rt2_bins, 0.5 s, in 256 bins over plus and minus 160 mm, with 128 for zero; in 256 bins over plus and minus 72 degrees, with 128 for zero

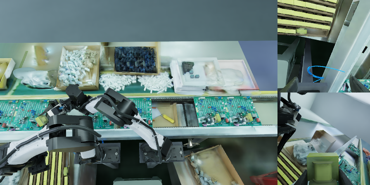R 142 394 154, -58 81 2, 71 49 50, 43. L -12 383 89, 21 7 -98, 93 30 22, 76. Camera -118 -26 872, 48 -2 -88, -2 -100 1

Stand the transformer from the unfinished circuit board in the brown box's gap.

0 126 127 121 129 128 129 255 177 129 174 114 94 145 41
